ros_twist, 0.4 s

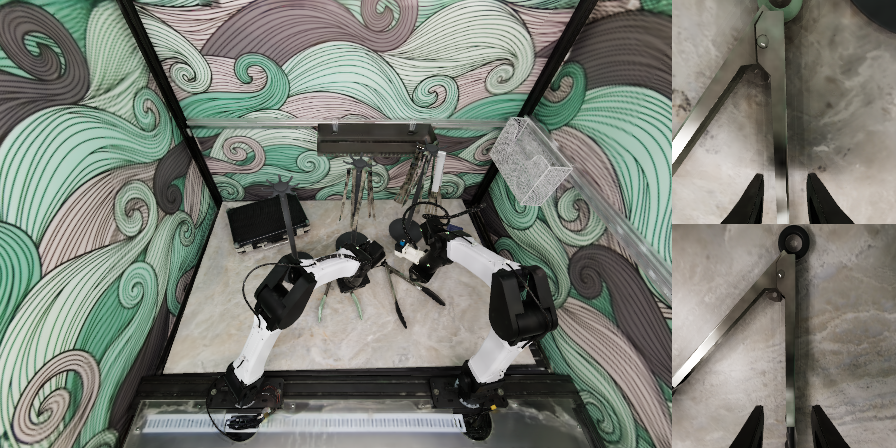R 336 -211 68, 14 19 -97, 77 -64 -2, 32. L 322 13 24, 23 8 -97, 36 -93 1, 30. Camera -130 60 887, 65 0 -76, 0 -100 0

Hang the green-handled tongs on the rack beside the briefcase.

right_twist: {linear: {x: 0.000, y: 0.000, z: 0.000}, angular: {x: 0.00, y: 0.00, z: 0.00}}
right_gripper: {position: 0.032}
left_twist: {linear: {x: 0.000, y: 0.000, z: 0.000}, angular: {x: 0.00, y: 0.00, z: 0.00}}
left_gripper: {position: 0.032}
